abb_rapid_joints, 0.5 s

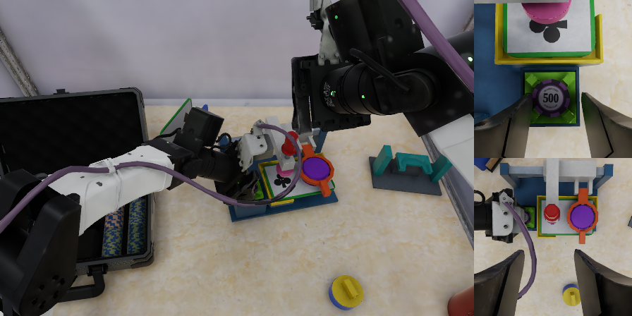R joints 31 97 119 -66 14 13, 372 -126 346, 70 17 -69, 21 -98 -2, 51. L joints -31 119 88 -15 36 32, 403 -38 97, 16 -79 -59, -98 -21 1, 51. Camera 8 5 719, 61 -2 -79, -1 -100 2
T_ROB_R: MoveAbsJ [31.0,96.9,119.3,-66.3,13.6,13.3], vmax, fine, tool0;
T_ROB_R: g_MoveTo 50.7;
T_ROB_L: MoveAbsJ [-31.5,119.2,88.0,-15.2,35.5,31.6], vmax, fine, tool0;
T_ROB_L: g_MoveTo 51.2;

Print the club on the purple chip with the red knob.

T_ROB_R: MoveAbsJ [29.1,95.2,100.1,-50.6,13.0,12.3], vmax, fine, tool0;
T_ROB_R: g_MoveTo 50.1;
T_ROB_L: MoveAbsJ [-17.3,92.2,72.4,-34.7,44.8,46.3], vmax, fine, tool0;
T_ROB_L: g_MoveTo 50.9;
